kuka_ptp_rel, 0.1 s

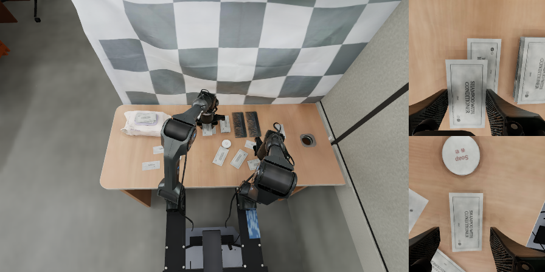R joints -23 79 -30 -2 49 56, 159 -228 39, -1 0 -100, -97 -23 1, 61. L joints -25 113 -76 1 59 -26, 342 13 43, 0 -1 -100, 5 -100 1, 46. Camera -174 29 940, 46 0 -89, -1 -100 0

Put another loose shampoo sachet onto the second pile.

R: GRIP(61.3)
L: PTP_REL {A1 -0.04, A2 0.34, A3 -0.28, A4 0.00, A5 0.00, A6 -0.06}
L: GRIP(35.6)
